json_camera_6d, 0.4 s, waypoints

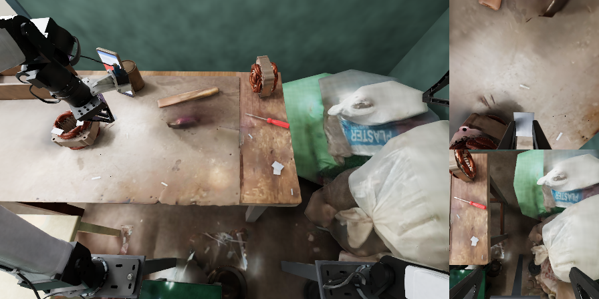R 367 -82 308, 2 -1 100, 100 2 -2, 94. L -315 -89 543, 16 36 92, 57 73 -38, 19. Camera 543, -1 -46 -89
{"right": {"position": [0.367, -0.082, 0.308], "rotation": [0.023, -1.000, -0.012, 1.000, 0.023, -0.021], "gripper": 0.094}, "left": {"position": [-0.315, -0.089, 0.543], "rotation": [0.806, -0.585, 0.092, 0.571, 0.727, -0.382], "gripper": 0.019}}

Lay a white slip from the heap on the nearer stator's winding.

{"right": {"position": [0.367, -0.082, 0.308], "rotation": [0.023, -1.000, -0.013, 1.000, 0.023, -0.020], "gripper": 0.095}, "left": {"position": [-0.423, -0.115, 0.542], "rotation": [0.764, -0.634, 0.116, 0.624, 0.682, -0.382], "gripper": 0.017}}
